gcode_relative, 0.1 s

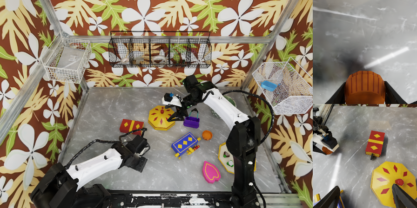R 370 -1 201, -10 74 -66, 99 11 -3, 77. L 175 151 41, 19 -16 -97, -43 -90 7, 55. Camera -117 59 888, 63 0 -78, 0 -100 0

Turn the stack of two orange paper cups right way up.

T1 G91 G1 X-12.1 Y-1.7 Z6.5 A5.4 B-3.0 C3.9 S77.7
T2 G91 G1 X7.3 Y-6.4 Z6.3 A-3.3 B-4.8 C-1.1 S50.2
